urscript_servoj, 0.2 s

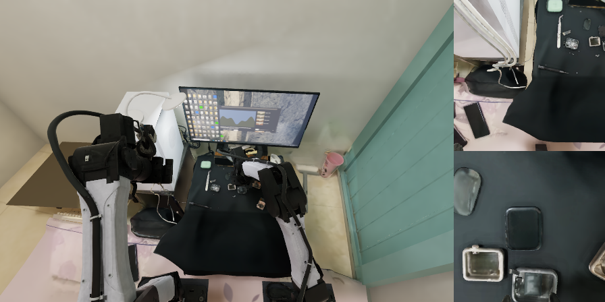R joints 22 139 95 -30 6 14, 470 -21 62, 28 2 -96, 13 -99 1, 23. L joints 13 76 98 -84 7 12, 272 246 443, 49 0 -87, 0 -100 0, 92. Camera -41 24 930, 63 3 -78, 3 -100 -1
servoj([0.3915, 2.4317, 1.6571, -0.5259, 0.0975, 0.2479]) # right
rq_move(191) # right
servoj([0.2279, 1.3272, 1.7054, -1.4578, 0.1146, 0.2043]) # left
rq_move(0) # left

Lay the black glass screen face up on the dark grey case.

servoj([0.3844, 2.4514, 1.6815, -0.5121, 0.0844, 0.2193]) # right
rq_move(194) # right
